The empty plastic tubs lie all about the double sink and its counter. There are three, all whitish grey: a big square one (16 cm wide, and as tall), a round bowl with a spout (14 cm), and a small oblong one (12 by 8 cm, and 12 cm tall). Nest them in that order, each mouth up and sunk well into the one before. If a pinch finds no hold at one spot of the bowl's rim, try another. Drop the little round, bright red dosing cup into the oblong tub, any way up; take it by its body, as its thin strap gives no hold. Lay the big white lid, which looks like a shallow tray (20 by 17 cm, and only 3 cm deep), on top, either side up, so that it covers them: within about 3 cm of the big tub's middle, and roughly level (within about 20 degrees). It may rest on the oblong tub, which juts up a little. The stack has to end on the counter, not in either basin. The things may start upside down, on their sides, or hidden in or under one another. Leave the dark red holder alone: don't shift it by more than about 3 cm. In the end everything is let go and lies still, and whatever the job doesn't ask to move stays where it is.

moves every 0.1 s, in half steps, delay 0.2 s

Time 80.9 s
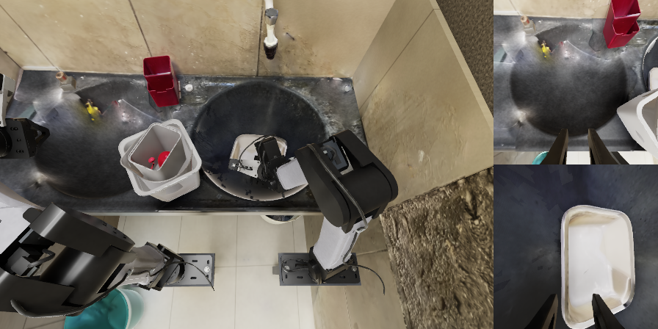C566 R514693332475586545519459589035 L400610317500577563600499502021

R511528489495500494500
R509524489494500496500
R504514494
R502504498
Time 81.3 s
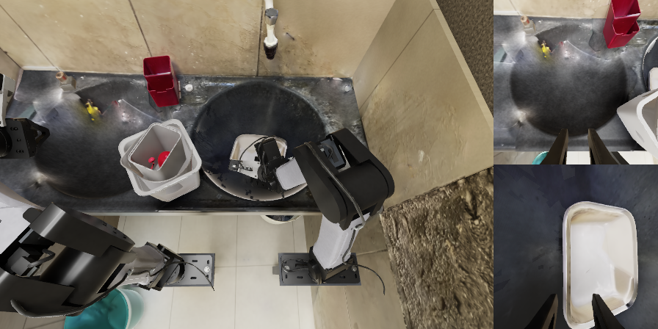C566 R515695331477587544519460590035 L400610317500577563600499502021

hold
hold
R498516506
R495530510
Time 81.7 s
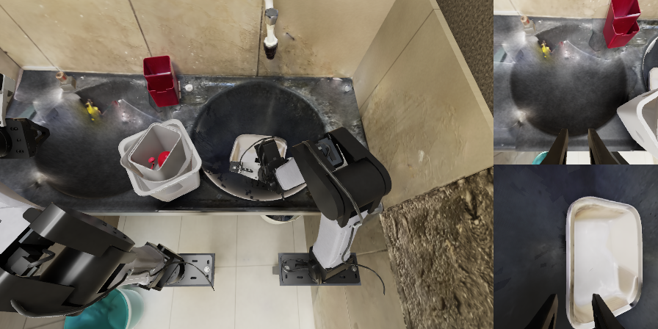C566 R515696331477587543519460590035 L400610317500577563600499502021

R493542515502502500500
R488538525
R481528537510502503500
R476518542512502503500
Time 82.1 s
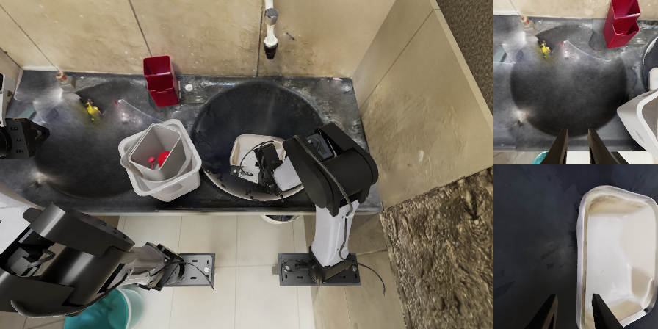C566 R516703329479589540518463591035 L400610317500577563600499502021

R477512540512502503500
R481502533510502505500
R482502527508502505500
R482502523506502504500
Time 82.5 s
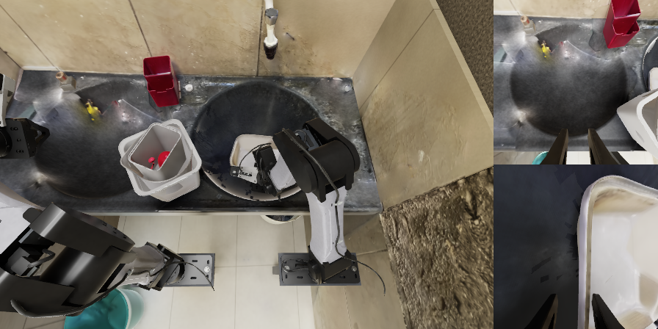C566 R516708332480589542518461590035 L400610317500577563600499502021

R482506523506502504500
R482508521
R482510521
R482506521
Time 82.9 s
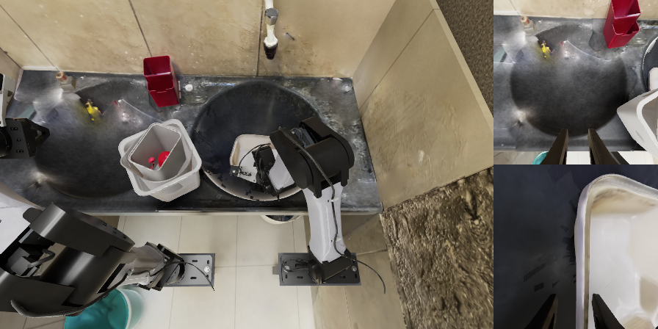C566 R516710333480588543519460590035 L400610317500577563600499502021

R482500519504502504494
R485496513502500502494
R485496511502500502488
R485496511502500502488
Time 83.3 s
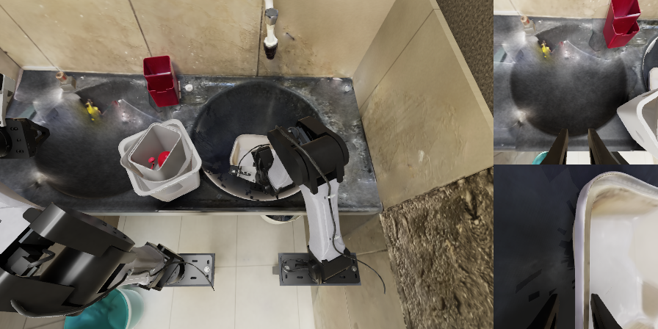C566 R515712334480587544519459589031 L400610317500577563600499502021

R485496511502500502488
R487498507502500502489
R494500502500502502491
R498502498498502502494
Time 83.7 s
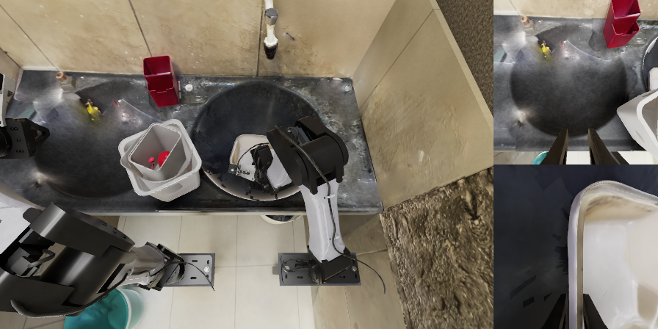C566 R514711336479587545519458589014 L400610317500577563600499502021

R500502498498502502495
R500502498498502502495
R500502498498502500495
R500502498498502500504
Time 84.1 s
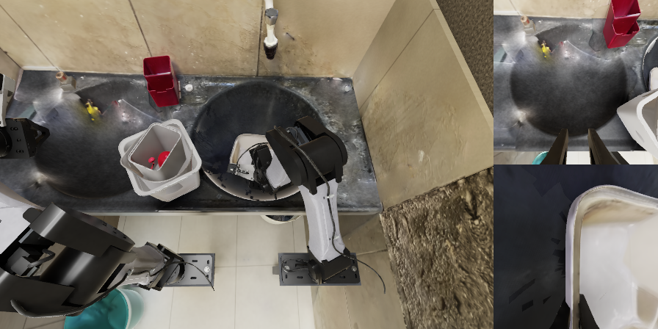C566 R513711336479586546519458589007 L400610317500577563600499502021

hold
R502502496
R502502496
R502502496
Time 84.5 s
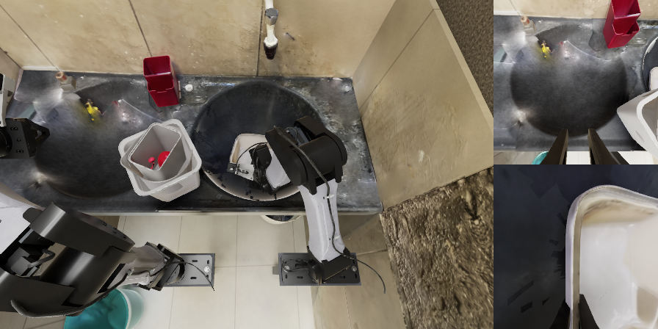C566 R513711336479586546520458588007 L400610317500577563600499502021

R502502496
R502502496
R502502496
R502502496
R502502496
R502502496
R502502496
hold
R502454498
R500408500
R498364500
R494338505508498503500
R493344485506496500500
R493360465502494498500
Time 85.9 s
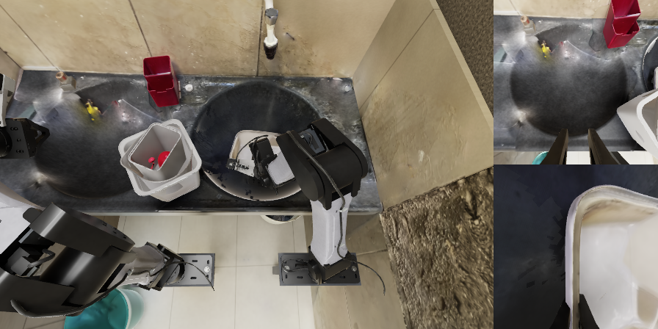C566 R513702336480588543520460590007 L400610317500577563600499502021

R487364457500492498500
R487360459502492498500
R483352466504490498500
R481348468504490498500
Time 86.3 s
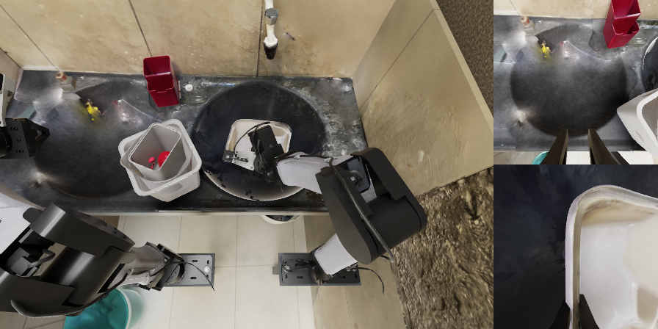C566 R511677332477587544518459589007 L400610317500577563600499502021

R477350466504488498500
R475354460504486498500
R471356458502484498500
R467356457504482498500
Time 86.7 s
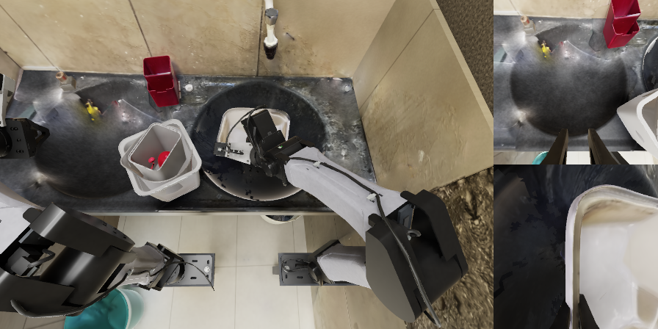C566 R507655327475586544512458590007 L400610317500577563600499502021

R459356457504480498500
R454360454504478498500
R442366453504472500500
R432380452502470498500
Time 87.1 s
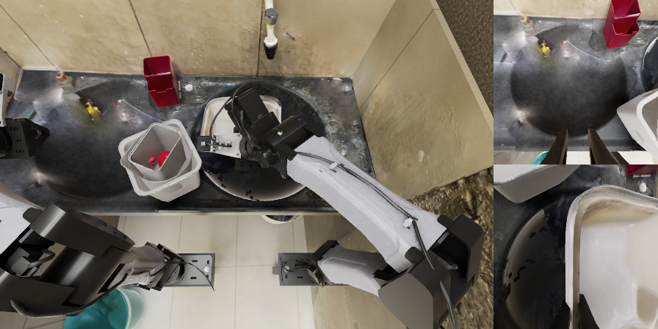C566 R499634321471587541502458591007 L400610317500577563600499502021

R429416456500468496500
R431440460498468496500
R437452463500470498500
R456460476504478500500
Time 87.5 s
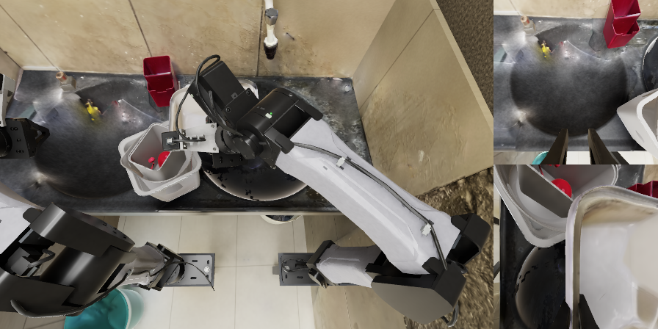C566 R487616314465586536488458590007 L400610317500577563600499502021

R446462474506474502500
R436464471506470504500
R420464469505466506500
R434468477505472506500
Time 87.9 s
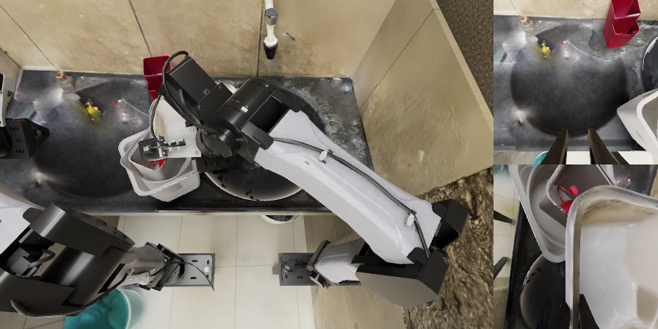C566 R480612309465588531478460589007 L400610317500577563600499502021

R442472475505474508500
R448474476505476510500
R448474474505476510500
R450476478505478510500
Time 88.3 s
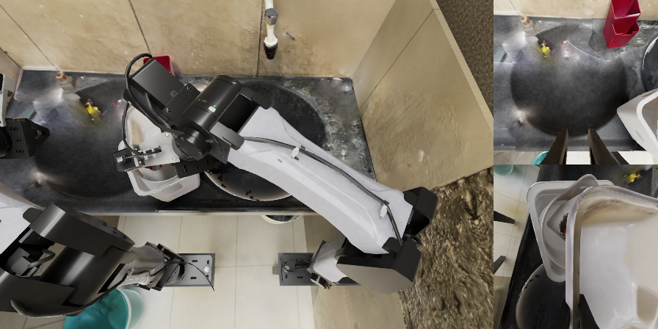C566 R471611306463589527469460586007 L400610317500577563600499502021

R455476482505480510500
R461476485505482510500
R463474487505484512500
R463474487503484512500
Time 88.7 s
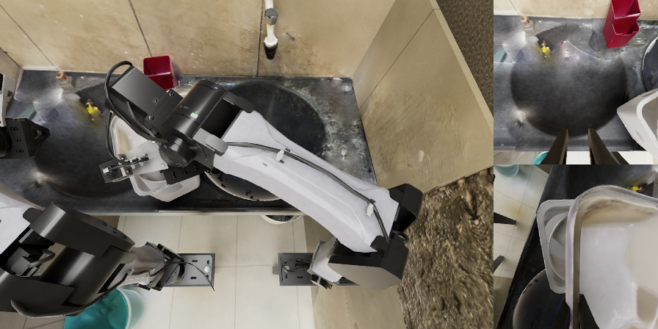C566 R466611303462589525463460584007 L400610317500577563600499502021

R463474487503484512500
R463476487503484512500
R469476487505484512500
R475476490505486512500
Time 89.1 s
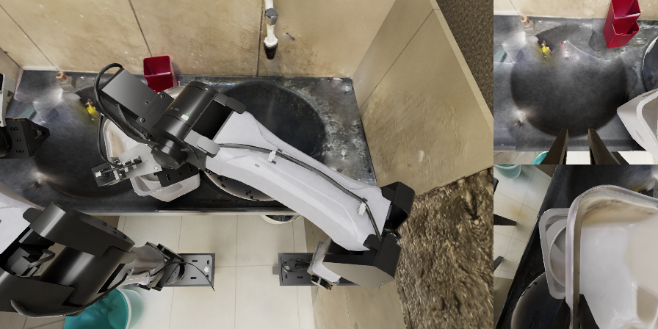C566 R463611302461589524461460583007 L400610317500577563600499502021

R476474494505488512500
R478474494503488512500
R478474494503488512500
R478474494505488512500
R480478496503490510500
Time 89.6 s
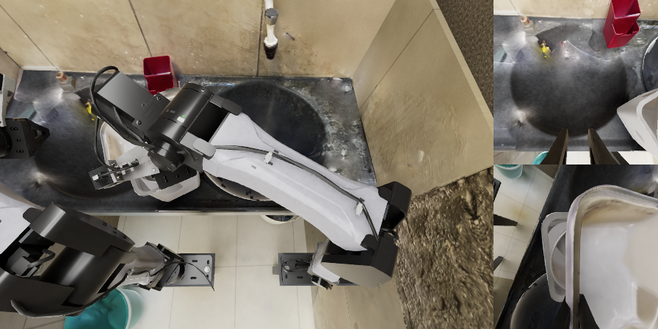C566 R462611301460589523460460583007 L400610317500577563600499502021

R482482499503494508500
R486484503503496508500
R490492503503498506500
R494498503
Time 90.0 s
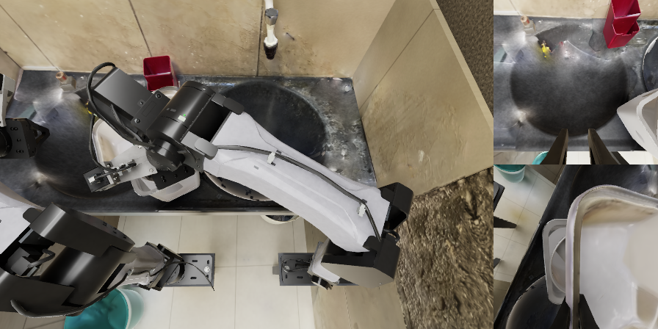C566 R461609300457587522457459580007 L400610317500577563600499502021

hold
hold
R504504500
R504506498
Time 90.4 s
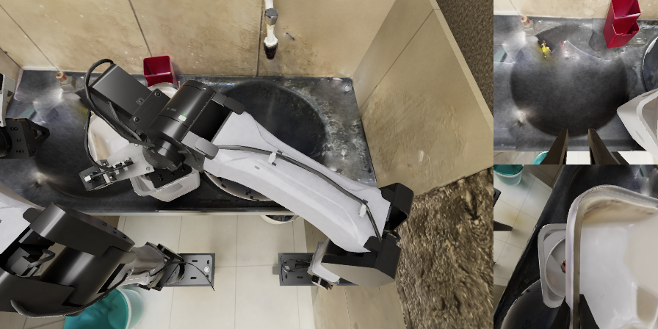C566 R459607300454586523458456579007 L400610317500577563600499502021

R504506498
R504506498
R504502498
R504500498
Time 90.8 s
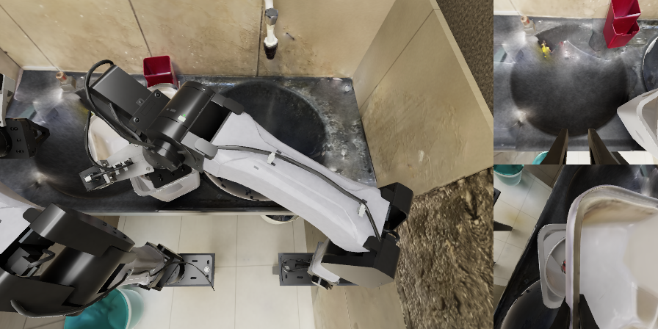C566 R459608300454586523458457579007 L400610317500577563600499502021

hold
R502496500
R502494500
R502494500
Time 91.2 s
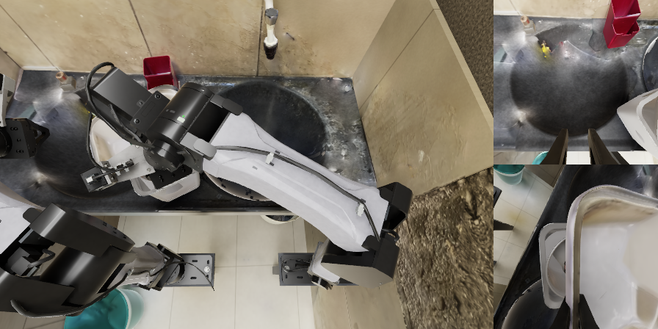C566 R460609300455586522457457580007 L400610317500577563600499502021

R502508500
R500520500
R500532500502502502500
R496532502504502504500
R494524505505502506500
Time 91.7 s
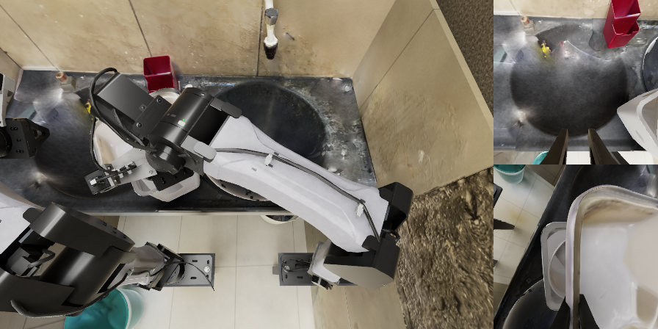C566 R460612300456587522457458580007 L400610317500577563600499502021

R491516507507502509500
R491508509507502509500
R493500509507502507500
R495498508505502506500
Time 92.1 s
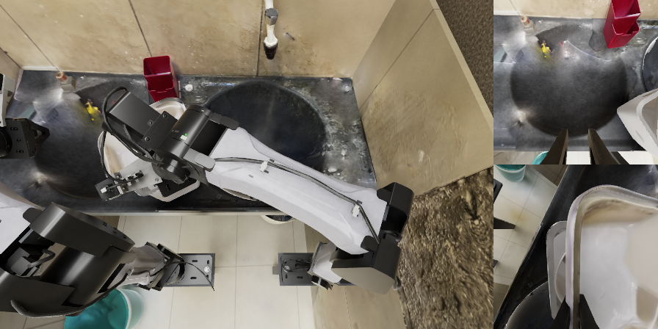C566 R460619299456587522456458580007 L400610317500577563600499502021

R497502508506502504500
R500508506506502502500
R500510506506502502500
R502512506
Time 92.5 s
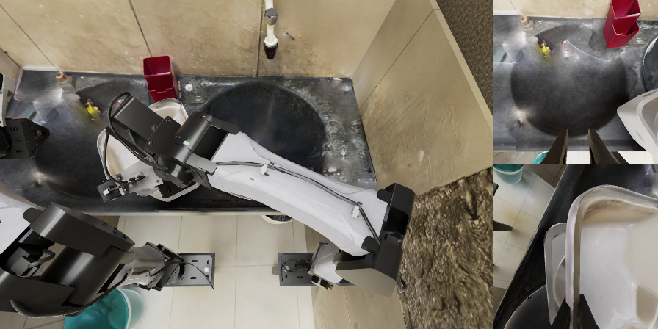C566 R459620300454586522457456579007 L400610317500577563600499502021

R504510504504502498534
R504508504502502498534
R504508504502502496520
R506506504
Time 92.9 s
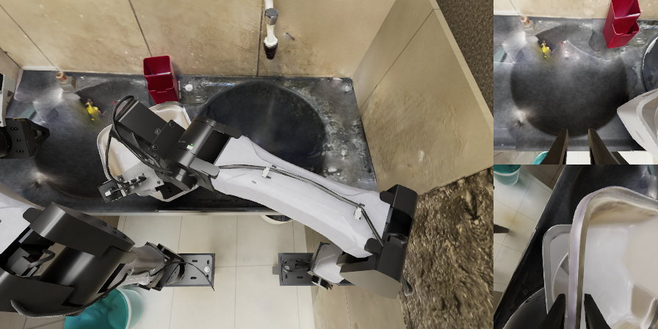C566 R459621300452584524458454579029 L400610317500577563600499502021

R506506504
R506506504
R504506502
R504506502
R504506500
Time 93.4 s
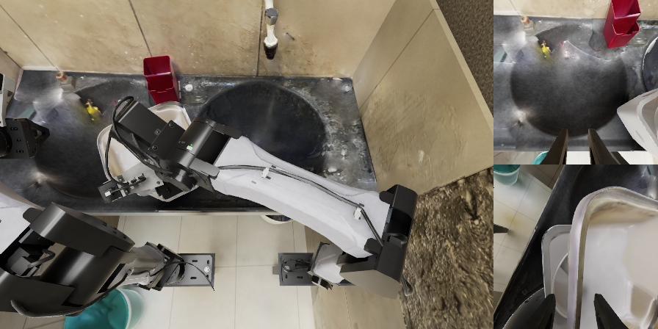C566 R459621300452584524459454578039 L400610317500577563600499502021

R502506500
R502504500
R502504500
hold
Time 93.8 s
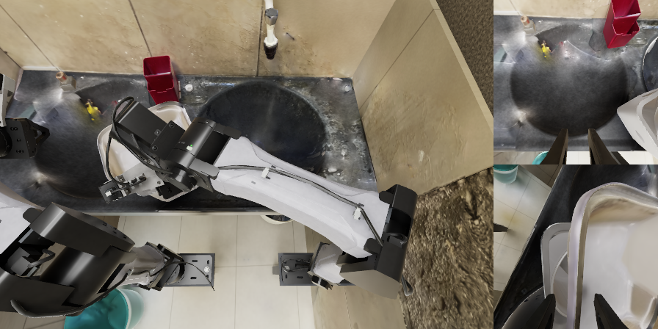C566 R459621300453585525459454578039 L400610317500577563600499502021

R502504498
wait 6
R515478491
R530452482
R534448473
R531440466502500506500
R527446466503502508500
R520458472503504508500
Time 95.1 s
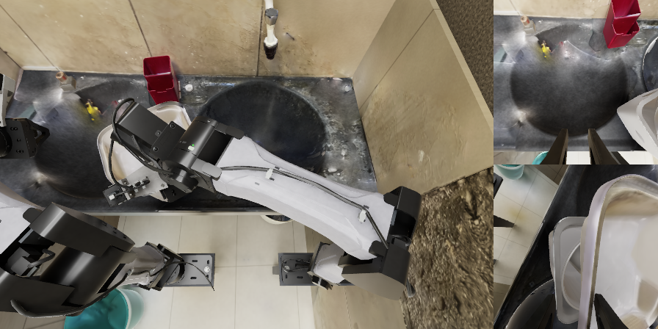C566 R463620297456587523456457579039 L400610317500577563600499502021

R518472479502506506500
R517482483500506504500
R517486485500506504500
R515484485500506504500
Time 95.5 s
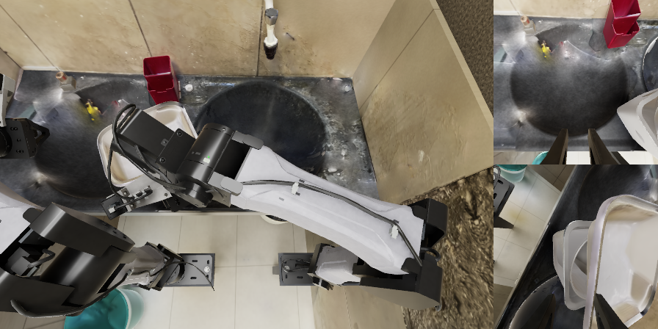C566 R465615293454585524456454577039 L400610317500577563600499502021

R515482485500506504500
R513480489500506504500
R511484493500506504500
R508484497500506504500
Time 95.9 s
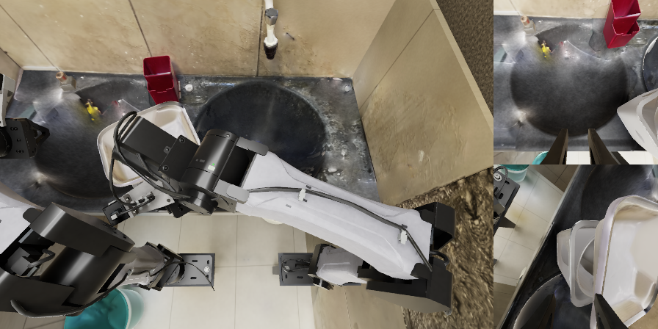C566 R466615290454586524456455577039 L400610317500577563600499502021

R508484499500504506500
R506484500500504506500
R506484500500504506500
R506484500500504506500
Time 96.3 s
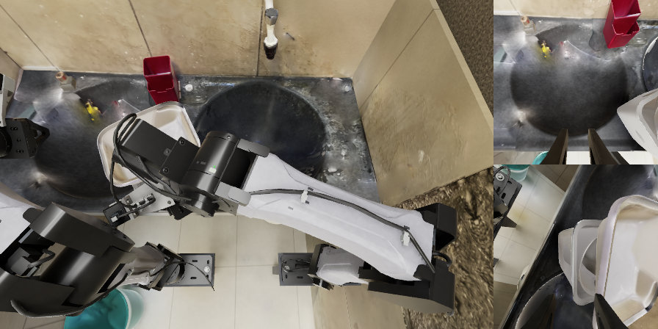C566 R467615290455586524456455578039 L400610317500577563600499502021

R504486500500504506500
R504490500
hold
hold
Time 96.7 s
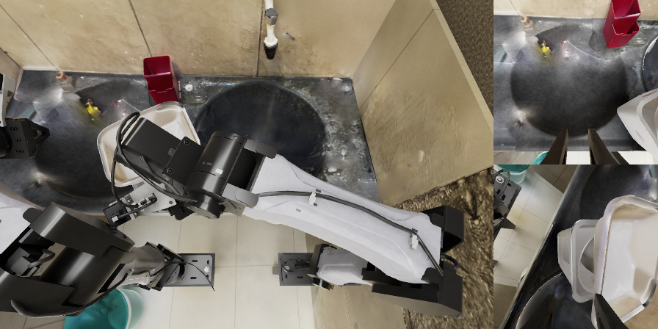C566 R467613289453585524457454578039 L400610317500577563600499502021

hold
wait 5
R527500508
R557498515
R573494518
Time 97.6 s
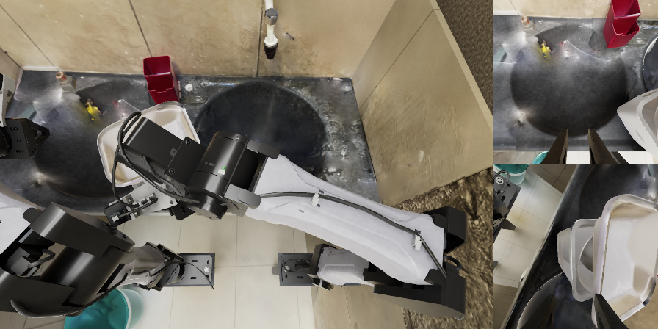C566 R468613289453585524458454579039 L400610317500577563600499502021

R577486514
R574490506500490500500
R570500502498488498500
R546504496496488498500
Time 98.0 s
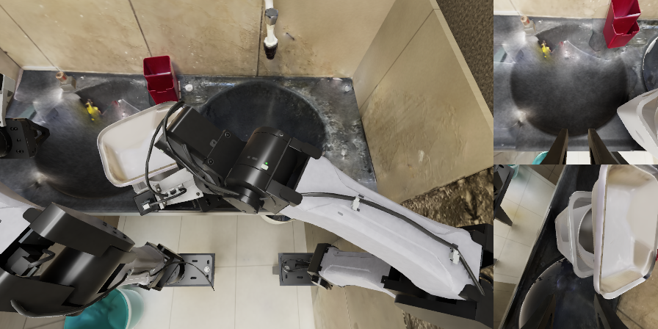C566 R480612294453584529463452580039 L400610317500577563600499502021

R539506493494486498500
R531504492494486498500
R533504495494488498500
R529502492496488498500
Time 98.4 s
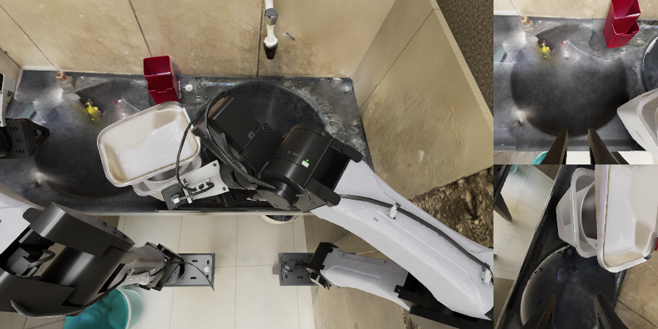C566 R489611296454584529463452580039 L400610317500577563600499502021

R523502490496488500500
R519504490496488500500
R517504489496488500500
R515504491496488500500
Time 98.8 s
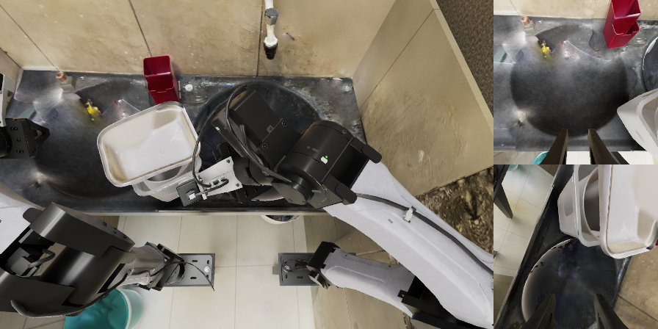C566 R494611297454584529463452580039 L400610317500577563600499502021

R515504491494488500500
R511504491494490500500
R505504488494490500500
R501502486496490500500
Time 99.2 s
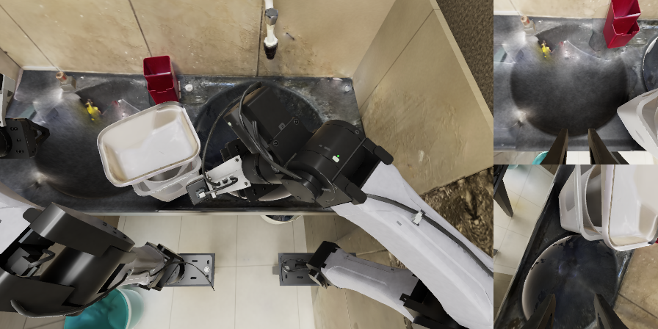C566 R497611298454584529462453579039 L400610317500577563600499502021

R499502488496490502500
R499502488496490502500
R497502488496490502500
R497502490496492502500
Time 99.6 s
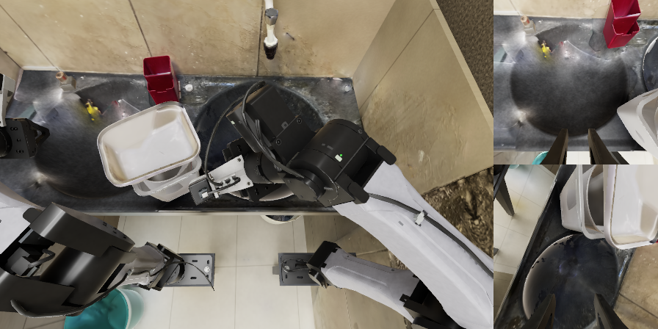C566 R498611297454584528461453579039 L400610317500577563600499502021

R497502492496492500500
R498502494
R500502496
hold
